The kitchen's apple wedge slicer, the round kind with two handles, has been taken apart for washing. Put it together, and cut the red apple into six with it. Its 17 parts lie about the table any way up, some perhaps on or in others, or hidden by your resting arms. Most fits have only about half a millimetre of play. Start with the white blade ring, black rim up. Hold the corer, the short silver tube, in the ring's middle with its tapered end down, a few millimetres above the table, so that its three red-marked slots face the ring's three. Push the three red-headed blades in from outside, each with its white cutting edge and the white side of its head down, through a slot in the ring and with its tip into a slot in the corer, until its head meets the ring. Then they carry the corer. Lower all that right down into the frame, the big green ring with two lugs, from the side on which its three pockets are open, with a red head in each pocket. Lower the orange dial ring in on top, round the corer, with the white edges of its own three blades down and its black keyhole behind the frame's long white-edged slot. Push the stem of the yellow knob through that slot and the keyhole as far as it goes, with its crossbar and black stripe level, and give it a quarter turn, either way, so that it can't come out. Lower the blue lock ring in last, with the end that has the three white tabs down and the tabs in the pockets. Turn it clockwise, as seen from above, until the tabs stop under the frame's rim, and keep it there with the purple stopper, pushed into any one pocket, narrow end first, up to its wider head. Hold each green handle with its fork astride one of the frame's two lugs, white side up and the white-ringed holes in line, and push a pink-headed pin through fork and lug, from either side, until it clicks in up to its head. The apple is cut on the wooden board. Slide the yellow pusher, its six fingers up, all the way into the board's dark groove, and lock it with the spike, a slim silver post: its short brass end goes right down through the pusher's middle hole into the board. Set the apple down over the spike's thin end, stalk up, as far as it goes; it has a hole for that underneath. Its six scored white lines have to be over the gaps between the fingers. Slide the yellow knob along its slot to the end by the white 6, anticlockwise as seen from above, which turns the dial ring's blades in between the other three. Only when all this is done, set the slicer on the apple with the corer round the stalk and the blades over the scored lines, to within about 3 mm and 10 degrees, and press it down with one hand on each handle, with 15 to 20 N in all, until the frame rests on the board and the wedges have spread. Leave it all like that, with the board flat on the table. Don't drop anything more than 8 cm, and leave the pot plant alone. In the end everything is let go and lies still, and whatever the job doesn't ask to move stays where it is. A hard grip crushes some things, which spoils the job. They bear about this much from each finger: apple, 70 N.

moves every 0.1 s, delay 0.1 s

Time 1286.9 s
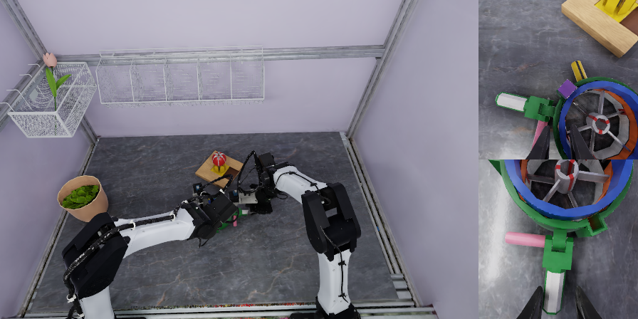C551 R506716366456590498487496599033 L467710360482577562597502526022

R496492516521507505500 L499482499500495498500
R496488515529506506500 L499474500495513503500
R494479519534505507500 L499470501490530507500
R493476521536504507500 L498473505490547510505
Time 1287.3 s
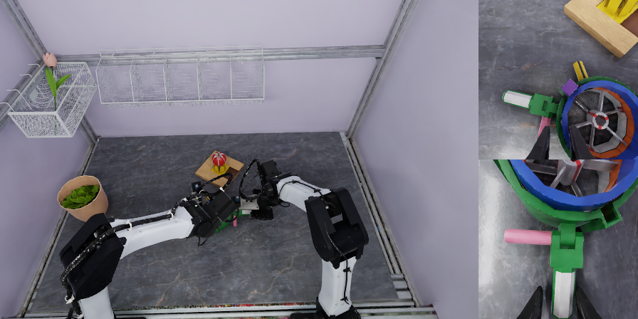C551 R507719364454588509492485599033 L466706359484578560597503523022

R494477521536505506500 L495481509492557512505
R495479519535505506500 L493493508498561514506
R495477519536505506500 L496497508503563514500
R494476520536505506500 L499497509510563512500
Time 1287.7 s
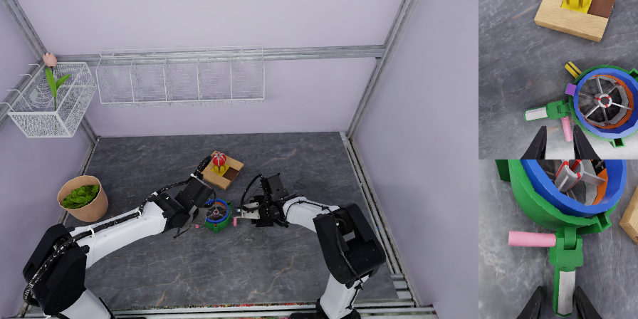C551 R506718364451580533495459591033 L460700360502583555596514475028

R494474520537505506500 L501493511516562511500
R496484511529504505500 L501493512523561510500
R498493503522503503500 L501493512528560510500
R499494503515502502500 L501494511533557511505
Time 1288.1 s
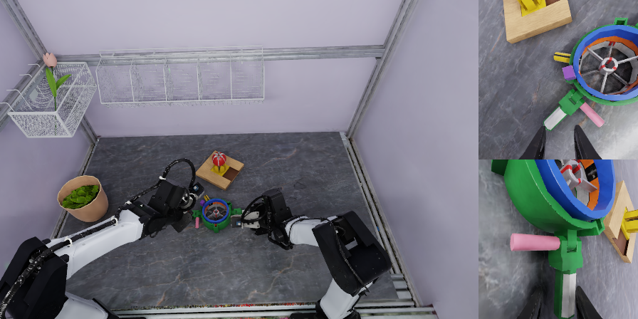C551 R506718365449569551497439579033 L454702360520582554571526435029

R500495503509502501500 L502493511538555512505
R500495504506502500500 L501495510540550512500
R500495504505502500500 L499496510541546511500
R500496503505501500500 L497502507531533508500
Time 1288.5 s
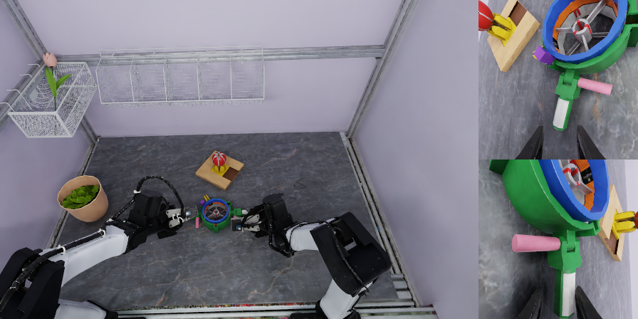C551 R505718364449564558498432573033 L448709359539572558523553418034

R500497503504501500500 L496507504521523505500
R500497503503501500500 L502502505514514502500
R499497503 L505498506509509499500
R500498501 L507493507507506498500
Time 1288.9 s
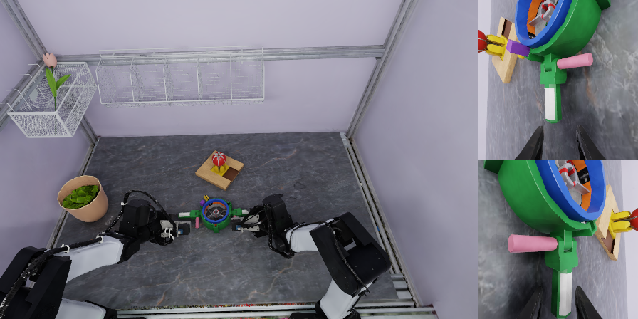C551 R505717365449562560499430571033 L444713358545566560502566425034

L506493507506505497500
L505495506505504497500
L505496506504503497500
L504497504503502497500
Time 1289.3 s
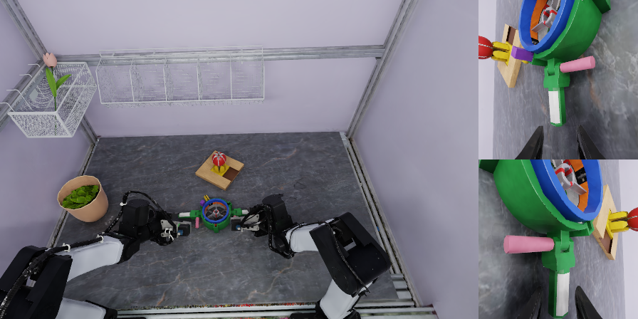C551 R505717365449561561499429571033 L445712359547564561500569428034

L503498502
hold
hold
hold
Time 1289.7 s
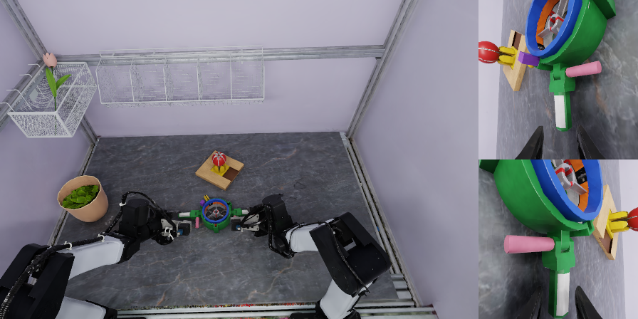C551 R505717365449561561499429571033 L446711360550561562500571430034

L499502500
L499502500
hold
hold
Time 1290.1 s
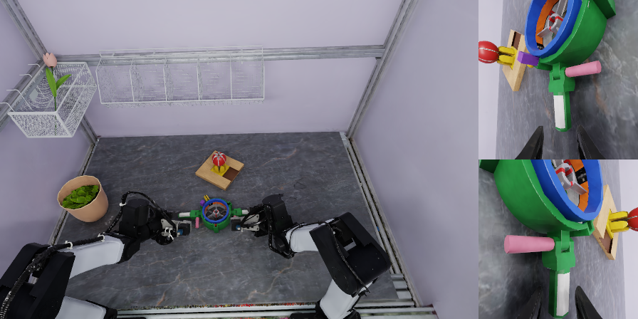C551 R505717365449561561499429571033 L446712360550561561500571429034

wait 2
R500501501500499502500 L504502506501498498500
R501501503500498503500 L508503512503497496500
R500501503500498503500 L509507513502497496500
R500500503 L509507512501497497500
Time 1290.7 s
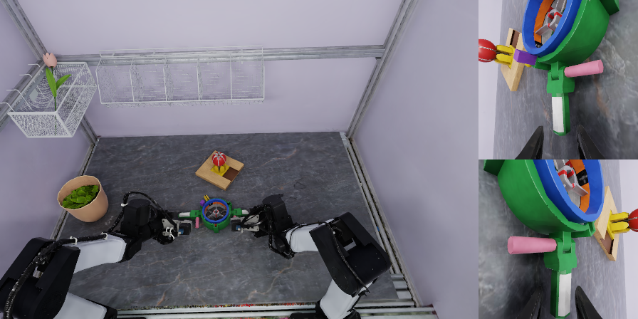C551 R505717365448561560499430571033 L447714361550561561502570429034

R500500503 L509504510
R500500503 L509503510501498499500
R500500503 L507498510
R500500503 L505497508
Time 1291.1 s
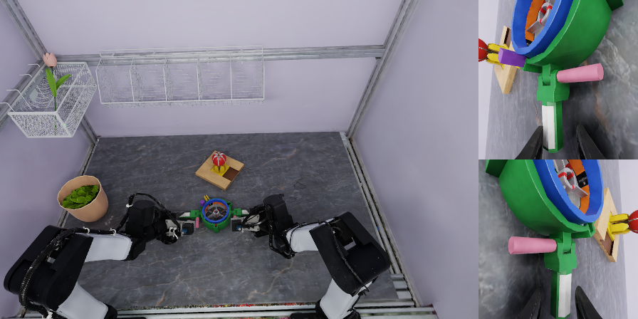C551 R505717365447561559499430571033 L449718362551561561503570428034

R501500503 L503497506
L502497506
L502497505
L502497505
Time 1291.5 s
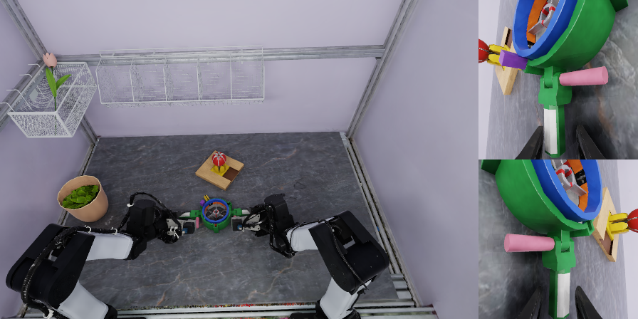C551 R505717366447560559500430571033 L449718363551560561503570429034

L502497504
L501497504
L500499502
hold
